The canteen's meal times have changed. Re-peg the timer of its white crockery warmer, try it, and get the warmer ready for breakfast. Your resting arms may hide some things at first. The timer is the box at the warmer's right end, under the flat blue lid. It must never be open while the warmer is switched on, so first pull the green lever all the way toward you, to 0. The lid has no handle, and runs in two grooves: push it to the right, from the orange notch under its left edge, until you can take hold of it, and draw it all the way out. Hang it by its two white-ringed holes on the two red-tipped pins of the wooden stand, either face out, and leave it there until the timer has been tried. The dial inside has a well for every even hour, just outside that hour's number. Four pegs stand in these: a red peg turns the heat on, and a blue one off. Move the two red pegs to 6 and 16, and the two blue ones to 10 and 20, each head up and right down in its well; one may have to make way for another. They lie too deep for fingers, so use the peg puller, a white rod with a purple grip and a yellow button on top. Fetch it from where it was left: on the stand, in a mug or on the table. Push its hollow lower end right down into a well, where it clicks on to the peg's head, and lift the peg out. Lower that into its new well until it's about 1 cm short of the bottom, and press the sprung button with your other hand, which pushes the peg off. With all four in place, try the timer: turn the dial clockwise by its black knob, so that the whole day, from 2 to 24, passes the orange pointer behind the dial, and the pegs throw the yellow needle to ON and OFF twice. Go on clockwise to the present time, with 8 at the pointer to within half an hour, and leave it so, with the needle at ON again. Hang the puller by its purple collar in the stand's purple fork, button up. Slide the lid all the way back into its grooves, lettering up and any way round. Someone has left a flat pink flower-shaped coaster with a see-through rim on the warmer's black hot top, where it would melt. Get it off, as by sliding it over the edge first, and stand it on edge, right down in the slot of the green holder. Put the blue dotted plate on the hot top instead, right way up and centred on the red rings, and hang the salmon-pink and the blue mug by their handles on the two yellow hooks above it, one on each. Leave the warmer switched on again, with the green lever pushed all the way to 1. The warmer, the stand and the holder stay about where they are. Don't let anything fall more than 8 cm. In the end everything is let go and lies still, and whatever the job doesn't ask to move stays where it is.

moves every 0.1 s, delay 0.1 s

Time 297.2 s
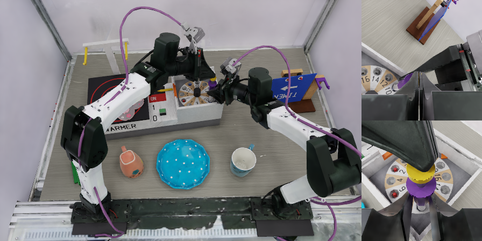C559 R521685394423524560562500579020 L523667396586532540551454428000

R500493500 L497523494496500503500
R500493500 L496522494496500504500
R499493500 L496521493495500504500
R499493500 L496521493495500504500
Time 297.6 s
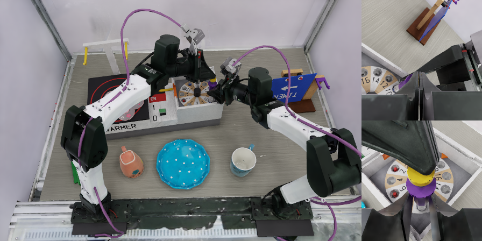C559 R521685394424524560562500579020 L524667396586531540551454427000

R499493500 L496521493495500504500
R500493500 L495521493495500504500
R500493500 L495520493494500505500
R499494500 L495520492494501505500
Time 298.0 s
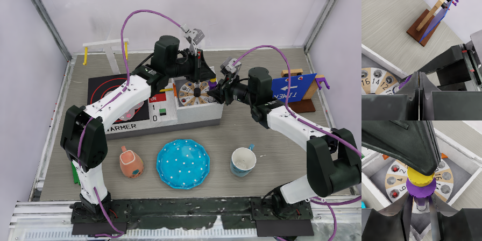C559 R521685394424525560562501579020 L524667397586529541550454427000

R499494500 L495520492493501506500
R499494500 L496520492493501506500
R501494501 L496519493493501505500
R501495501 L497518493494501505500
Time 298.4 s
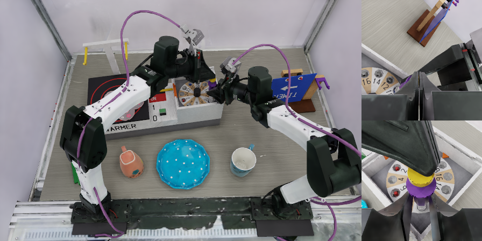C559 R521685393423525559561501579020 L524667396586530541551454427000

R500495501 L497518494494501505500
R500495501 L497517494494501505500
R500495502503501500490 L497517495495501504500
R501495502503501501490 L497517495495501504500
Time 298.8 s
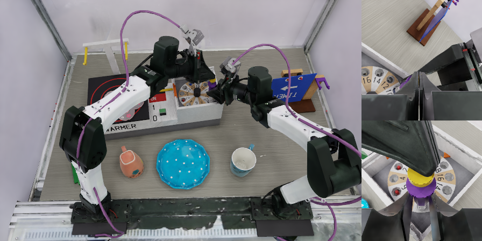C559 R520685393423526558561502579020 L523667396586530541551454427000

R500496502503501501490 L497517495495501504500
R501496503 L498517496495501504500
R501496503 L498517496495501504500
R500496502 L498517496495501504500
R500496502 L498517496495501504500
R500496502 L498517496495501504500
R500496502 L498517496495501504500
R500496502 L498517496495501504500
R500496502 L498517496495501504500
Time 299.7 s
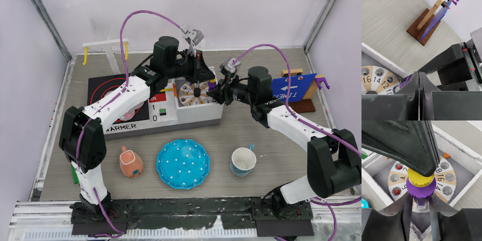C559 R520685393423525558561501580020 L523667396586530541551454427000

R500496502 L497502496495501504500
R500496502 L495487495495501504500
R500496502 L495483495495501504500
R500485501 L489468493497501502500
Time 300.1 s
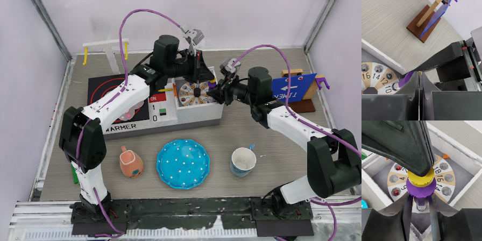C559 R521684394423524560562500579020 L522667394585536539553453429000

R500476499 L483456493
R497470497 L474452489
R493468495496498499490 L470440487508501494500
R494495492490498497490 L477432495514501490500
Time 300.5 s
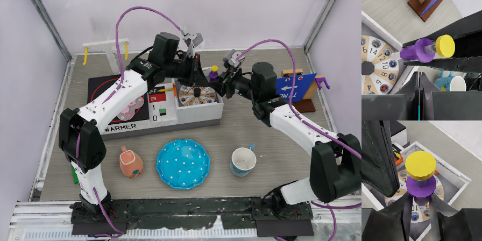C559 R521667396424511564563491577020 L515670388580551532558449437000

R496520491483498494490 L482426496517501487500
R483538485480498493490 L482435491517502487500
R470539480479497493490 L477447486516502488500
R464535479482497494490 L475452486516502489500
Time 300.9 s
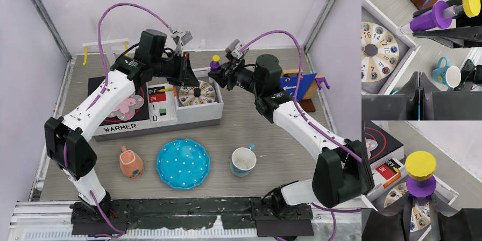C559 R518663395424510564564491577020 L507665383580550533558448437000

R461532485483498494490 L473448485517502488500
R463533494483500494490 L474445485519502487500
R465534500483501493490 L476449486518502488500
R467540505483501492490 L476451486518502488500
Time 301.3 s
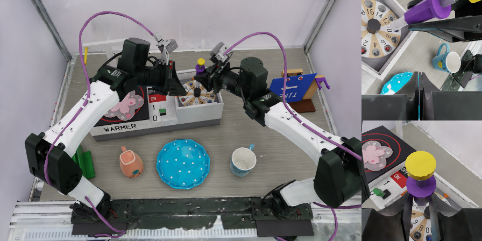C559 R506660391422509562562492578020 L496663374580550533559448438000

R471544507483501492490 L479452489518503488500
R475544508484500491490 L482456491517503489500
R477542506484500492490 L485457494517503490500
R483539503485499492490 L493456499517503490500
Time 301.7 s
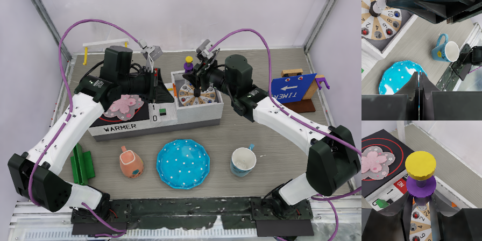C559 R498661395423511563563493577020 L488662368581549534558447438000

R489543499486499492490 L499458504517503490500
R493547497486498492490 L503459508517503490500
R494549497486498492490 L505460511517502491500
R493552496486497491490 L505459512517502491500
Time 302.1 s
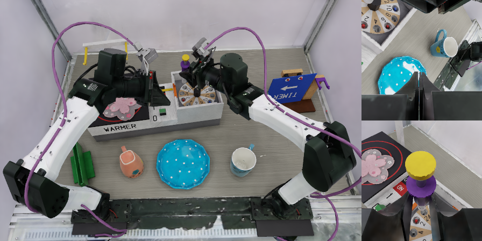C559 R497661396424510564564494577020 L487662366581548533557447438000

R494557496485497491490 L505458512518502490500
R494561495485497490490 L505457513518501490500
R495564494485497490490 L505458513518501491500
R495567494484497490490 L506460513517501491500
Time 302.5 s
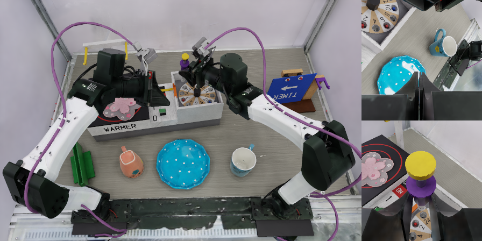C559 R497661396424508564564493577020 L486660366582546533556447436000

R495565493484497490490 L506466513515501493500
R495561493484497490490 L505476513512500494500
R496558493484497490490 L504485511509500496500
R496556493484497490490 L503492508506499498500
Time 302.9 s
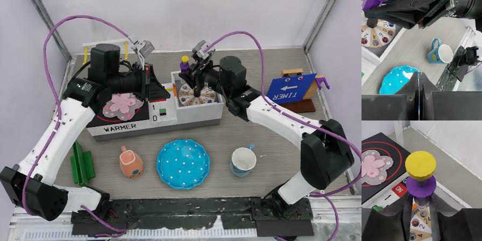C559 R496663397424508564564493577020 L487652368585538536552450430000

R496557493484497490490 L502496506504499499500
R496557492483497489490 L501499504
R496555492484497490490 L500501502
R498544491486497491490 L500503501
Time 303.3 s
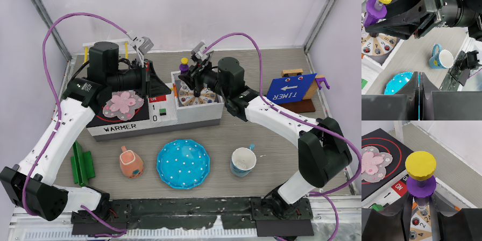C559 R496670397424514564564495577020 L488650369586535538551453428000

R500529490490498493490 L500504500
R501516492493499496490 L500504500
R501508494496499497490 L499504500
R502504496497499498490 L499504501
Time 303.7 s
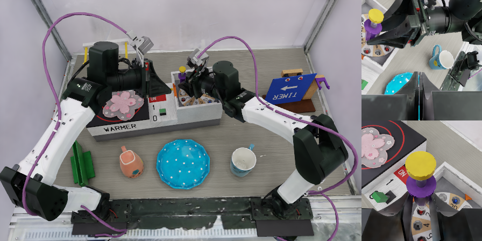C559 R495677395424523561562498578020 L488650369586535538551453428000

R502501498 L499504500
R501498500 L499504500
R501494501 L499503500
R501493502 L499503499
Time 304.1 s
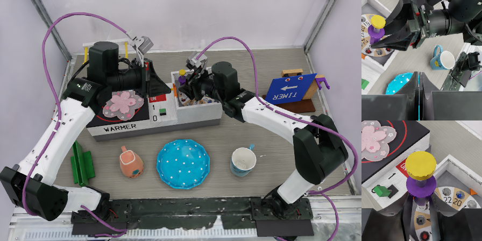C559 R495679394424526559561500579020 L488651370585535539552453429000

R501492502 L500503499
R501493502 L500503499
R501493502 L500503499
R500493502 L500502499
R500493502 L500502499
R500493502
R500493502
R512487496 L508502506
R524481490 L516502512
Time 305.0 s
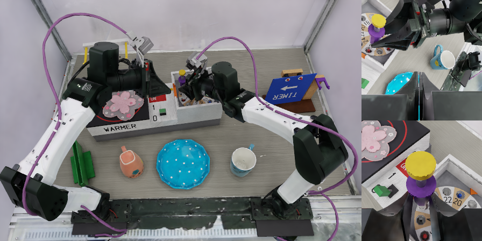C559 R495679394424526559561500579020 L488651370585536539552453429000

R524482489 L516501513
R533487489500500501490 L521498518
R536501488497499499490 L523491522503500498500
R528518491494499496490 L519485520505500497500
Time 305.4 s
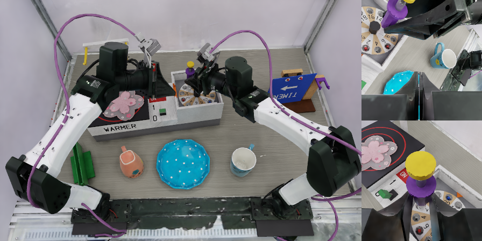C559 R504665392423516561562498579020 L492656372584540536553451431000

R533522497493499495490 L522485522505500497500
R534520501494498496490 L523487523505499497500
R527522501494497496490 L521486520505499497500
R526523502494498496490 L524487522505499497500
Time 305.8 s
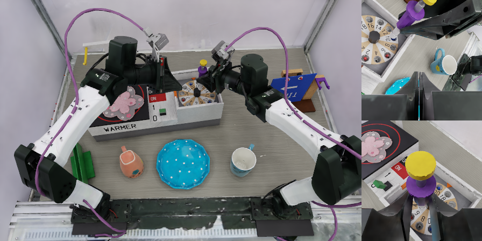C559 R515665394424518562563499577020 L498655377584540536553451431000

R519524499495497496490 L525488523505499497500
R512524496495496497490 L521485521506499497500
R508527496495497497490 L521487521505500497500
R504528496495498497490 L520487519505500497500
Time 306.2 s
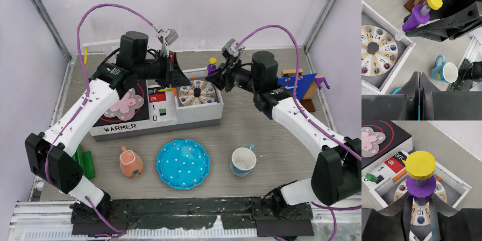C559 R520666394423519561562499578020 L503656381584540536553451431000

R501528496496498497490 L520486520505500497500
R501524497496499498490 L517488515505500497500
R501523498497499498490 L515489513504500497500
R501522499 L514488513505499497500
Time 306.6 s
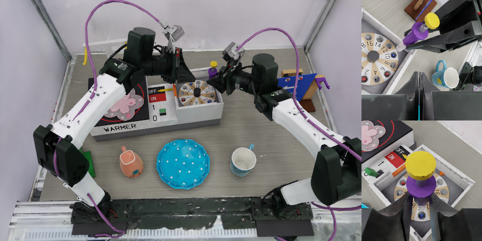C559 R520669393423521560561500579020 L507656384584540536553451431000

R500522500 L515486514505499496500
R501522500 L515487514505500497500
R501522500 L514488513504500497500
R501523500 L514487513505500497500
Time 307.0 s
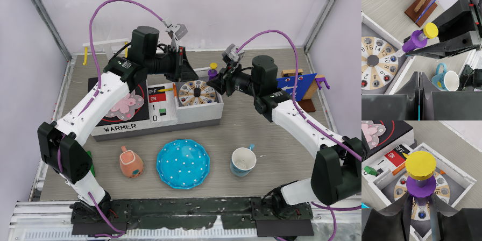C559 R520671393422521560561500579020 L509656387584540537553452431000

R501523501498500498490 L512489511504500497500
R500521501498500498490 L510489509504500497500
R501519501498500498490 L509488508504500497500
R501519501497500498490 L507488507504500497500
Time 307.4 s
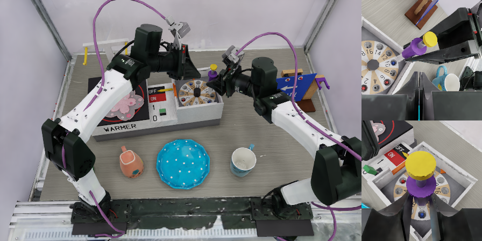C559 R520672393422520560561500579020 L511656388584540537554451431000

R501520501497500498490 L507487506504500497500
R501520500497500498490 L507488506504500497500
R501518501497500498490 L507488506504500497500
R500514501497500498490 L506490505504500497500
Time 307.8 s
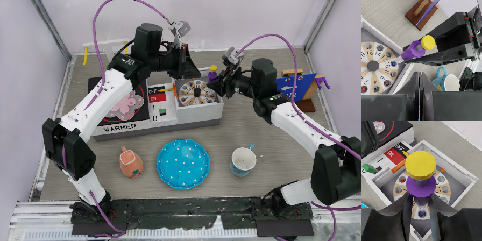C559 R520675393422522559561500579020 L511655389584539538553452430000

R500507502 L504493504503500498500
R500503501 L502497502
L501499502
hold
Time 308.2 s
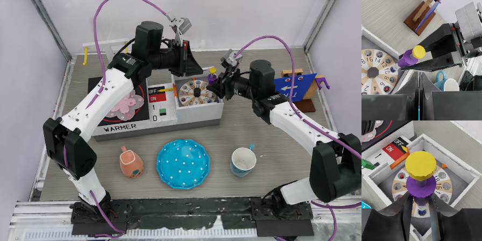C559 R520676393423523559561500579020 L513653390585536539552453429000

hold
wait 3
R501503499
R501507498500501499490
R501511499
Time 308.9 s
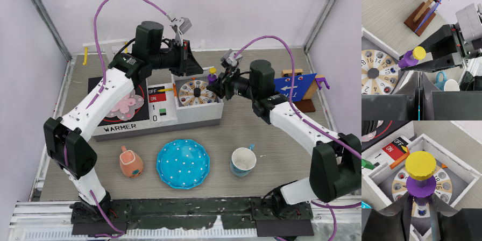C559 R520677393423523559561501579020 L513653390585536539552453429000

R501515499
R501513501 L504504501
R501511503 L508507503
R500508503 L511510505
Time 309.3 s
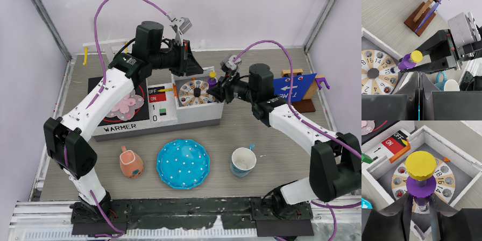C559 R520682392423525558561501579020 L513654390585536538552453429000

R501504503502502500490 L510508505
R500503503 L508506506
R501502503 L506503505
R501504503 L507501505
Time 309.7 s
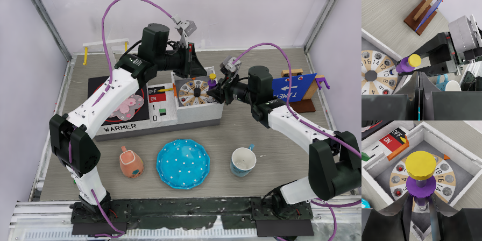C559 R520683393423525559561501579020 L516657391585537538553452430000

R501506502 L508502505
R501506502 L508504505
R501505502 L507504505
R501502503 L504502504
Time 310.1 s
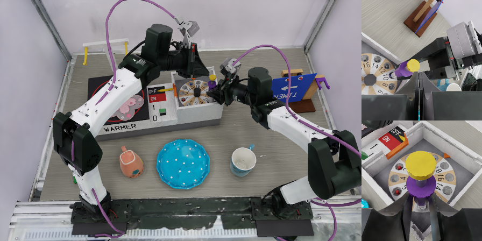C559 R520685393423525559561501579020 L518658392585537538552453429000

R500501502 L502500503
R500501502 L501499502
R501501502 L501498502
R501501502 L501499502
